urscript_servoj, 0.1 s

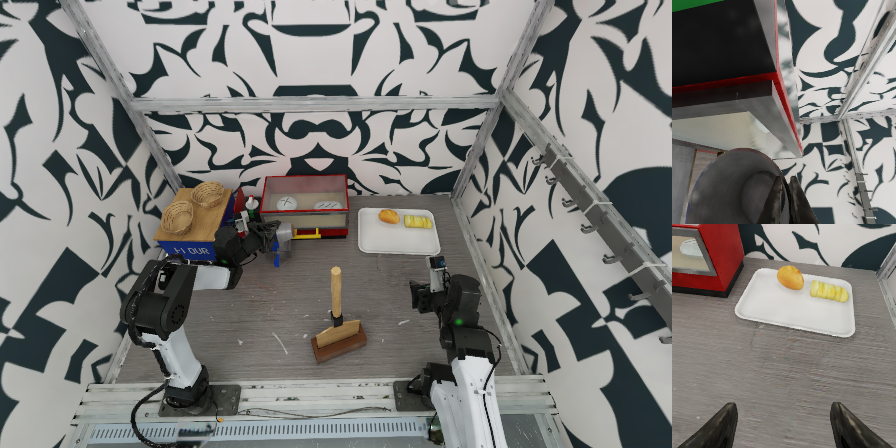R joints -9 32 29 -29 -14 -10, 248 -299 170, 84 12 -54, 15 -99 2, 69. L joints -11 107 47 56 30 -78, 468 133 161, 76 -65 -7, -5 -17 98, 8. Camera -120 -47 884, 63 -1 -78, -2 -100 0
servoj([-0.1554, 0.5671, 0.5006, -0.5130, -0.2518, -0.1699]) # right
rq_move(64) # right
servoj([-0.1834, 1.8687, 0.8184, 0.9741, 0.5174, -1.3690]) # left
rq_move(234) # left

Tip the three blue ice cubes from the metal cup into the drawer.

rq_move(61) # right
servoj([-0.1894, 1.8513, 0.7890, 0.9389, 0.4784, -1.3760]) # left
rq_move(255) # left
